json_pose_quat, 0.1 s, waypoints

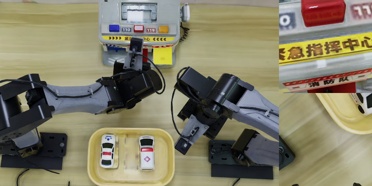R 59 -153 120, -16 13 -98, 55 83 2, 59. L 265 15 76, 84 -10 -53, -13 -99 -2, 0. Camera -87 -10 1053, 24 1 -97, 4 -100 0
{"right": {"position": [0.059, -0.153, 0.120], "rotation": [0.098, -0.286, -0.952, -0.039], "gripper": 0.059}, "left": {"position": [0.265, 0.015, 0.076], "rotation": [0.023, 0.872, -0.064, 0.484], "gripper": 0.000}}

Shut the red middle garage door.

{"right": {"position": [0.041, -0.098, 0.120], "rotation": [0.064, -0.200, -0.977, -0.045], "gripper": 0.064}, "left": {"position": [0.288, 0.015, 0.056], "rotation": [0.035, 0.873, -0.073, 0.481]}}
